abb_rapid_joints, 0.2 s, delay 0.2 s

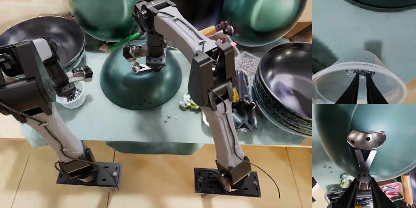R joints 35 131 129 -83 4 -57, 382 26 126, 9 -1 -100, 100 3 9, 30. L joints 24 104 69 -55 1 79, 286 365 41, -1 0 -100, -81 -59 1, 17. Camera -123 -7 711, 50 4 -86, 6 -100 -1
T_ROB_R: MoveAbsJ [35.3,130.7,128.6,-83.1,4.3,-57.1], vmax, fine, tool0;
T_ROB_R: g_MoveTo 29.9;
T_ROB_L: MoveAbsJ [24.4,103.7,69.2,-55.3,0.5,78.6], vmax, fine, tool0;
T_ROB_L: g_MoveTo 17.4;

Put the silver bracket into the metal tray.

T_ROB_R: MoveAbsJ [35.4,127.4,131.1,-83.7,4.4,-57.0], vmax, fine, tool0;
T_ROB_R: g_MoveTo 0.0;
T_ROB_L: MoveAbsJ [24.4,103.7,69.2,-55.4,0.5,78.6], vmax, fine, tool0;
T_ROB_L: g_MoveTo 18.4;
